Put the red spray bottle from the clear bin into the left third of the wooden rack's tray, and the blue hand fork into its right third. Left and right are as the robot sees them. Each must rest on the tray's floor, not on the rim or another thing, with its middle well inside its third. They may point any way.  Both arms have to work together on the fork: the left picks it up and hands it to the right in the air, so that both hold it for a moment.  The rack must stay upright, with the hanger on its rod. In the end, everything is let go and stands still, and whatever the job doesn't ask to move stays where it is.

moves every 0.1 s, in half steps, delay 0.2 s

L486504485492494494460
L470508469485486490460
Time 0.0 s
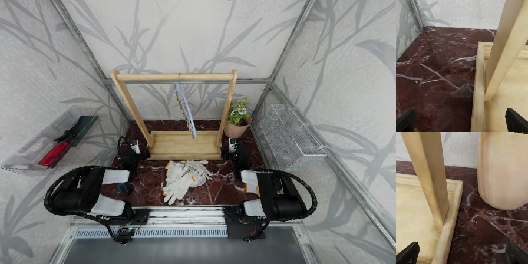C550 R554676359486538592598495517093 L402680357483539591598501518093

L457510453477480484476
L447512443472474480500
L446528435465474477500
L448536432460474477500
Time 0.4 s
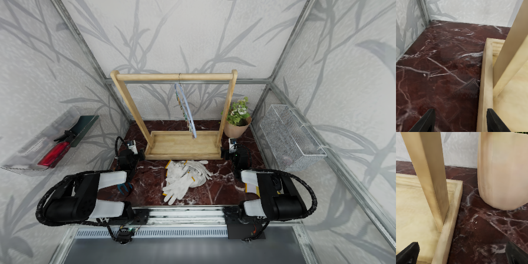C550 R554676359486538592598495517093 L397679352478545586597498526051

L449536430457472474500
L453532428458472473500
L455528425456474472500
L458528421456474472500
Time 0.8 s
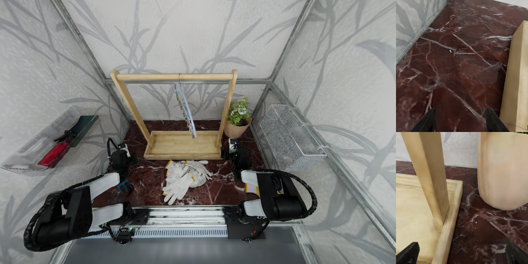C550 R554676359486538592598495517093 L387683342471563572591495541051

L460524418455474473500
L464522416455476473500
L467516415455476473500
L470514420458478473500
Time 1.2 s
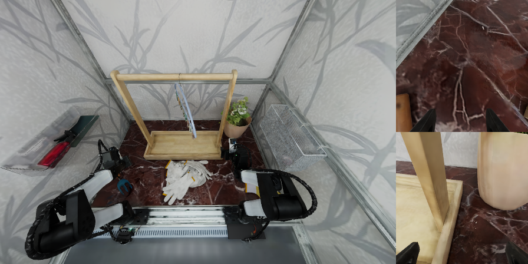C550 R554676359486538592598495517093 L378686331469579553583495556051

L483514437465484477500
L490518441468488480500
L494516449471490482500
L489510456476492486500
